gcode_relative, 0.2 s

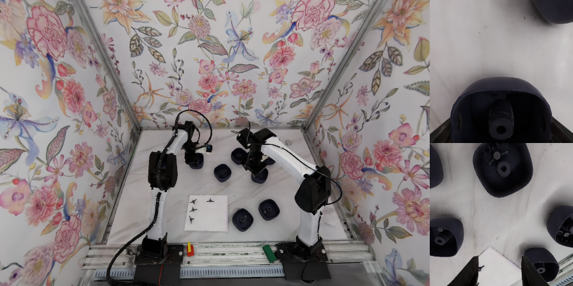R 314 -106 160, 1 -3 -100, -76 -64 1, 47. L 458 169 62, -1 -26 -97, -100 0 1, 84. Camera -126 75 910, 64 -1 -77, -2 -100 0

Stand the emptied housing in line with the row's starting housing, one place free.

T1 G91 G1 X0.0 Y0.0 Z0.0 A0.0 B0.0 C0.0 S46.9
T2 G91 G1 X-1.8 Y0.1 Z-5.1 A0.0 B0.1 C-0.1 S73.3
